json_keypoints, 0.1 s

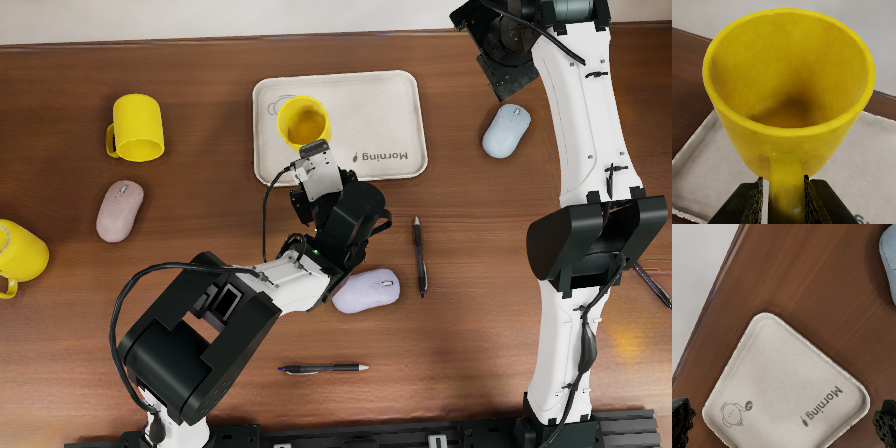R 536 -193 227, 44 11 -89, -73 -53 -42, 87. L 423 53 126, 94 20 -29, 25 -95 16, 16. Camera 24 31 907, 35 -1 -94, -3 -100 -1
{"right": {"points": [483.7, -205.1, 334.3, 575.4, -164.0, 249.7, 497.0, -221.0, 204.6]}, "left": {"points": [310.8, 28.7, 160.8, 427.6, 35.2, 128.6, 418.5, 70.0, 122.9]}}

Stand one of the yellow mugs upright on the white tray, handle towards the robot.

{"right": {"points": [493.6, -233.7, 290.5, 572.4, -193.5, 193.4, 497.4, -262.9, 162.5]}, "left": {"points": [317.5, 53.8, 174.2, 429.9, 56.1, 130.9, 426.8, 75.7, 128.6]}}
